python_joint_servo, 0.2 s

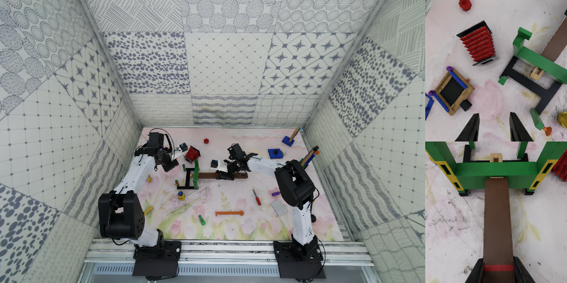R joints 32 122 81 -23 -35 -49, 352 40 45, 0 69 -73, 100 1 0, 30. L joints 0 87 69 -44 14 55, 372 262 153, 42 -27 -86, -81 -54 -22, 34. Camera -95 65 906, 62 1 -78, 1 -100 0
right.servo_j([0.564, 2.124, 1.417, -0.394, -0.612, -0.862])
right.gripper.move(0.030)
left.servo_j([-0.001, 1.525, 1.203, -0.768, 0.251, 0.968])
left.gripper.move(0.034)

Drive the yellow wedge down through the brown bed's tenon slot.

right.gripper.move(0.000)
left.servo_j([0.103, 1.432, 0.971, -0.489, 0.114, 0.630])
